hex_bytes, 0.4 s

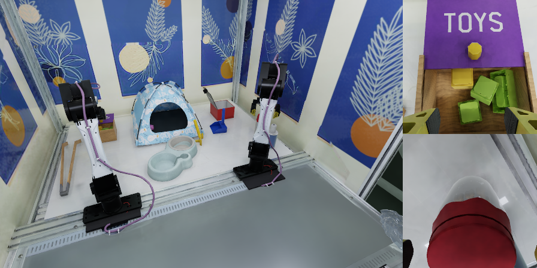R 341 542 1012, 2 100 6, 96 0 -26, 92. L -553 543 976, -19 75 63, 95 -2 30, 50. Camera 670, 0 55 84, 100 0 0

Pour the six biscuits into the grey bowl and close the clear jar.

80080080080080080000992E8688747E083183079D
